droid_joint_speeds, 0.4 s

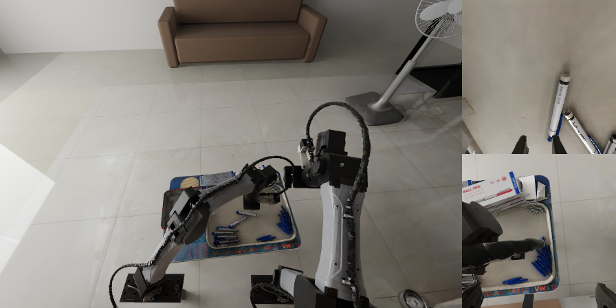R joints -13 77 98 -83 -6 -12, 275 -274 312, 48 0 -88, 1 -100 0, 93. L joints -52 134 118 -71 -2 40, 295 -133 65, 6 -3 -100, -100 3 -6, 22. Camera -53 -47 824, 64 0 -76, 1 -100 1

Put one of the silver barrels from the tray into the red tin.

[0.00, 0.00, 0.00, 0.00, 0.00, 0.00, 0.00, -0.01, 0.11, 0.08, -0.03, 0.00, 0.13, 0.77]
